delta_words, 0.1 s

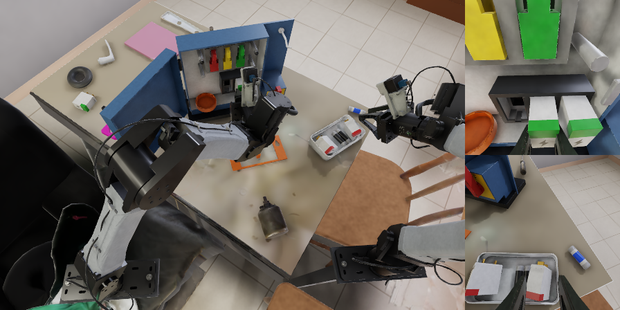R 367 589 432, -46 58 67, 83 0 56, 34. L 39 592 508, -22 25 94, 97 0 23, 24. Camera 693, 2 88 47, 100 -2 0

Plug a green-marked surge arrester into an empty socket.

R tipaway 0 close 1 L right 2 down 1 away 1 cw 1 open 12
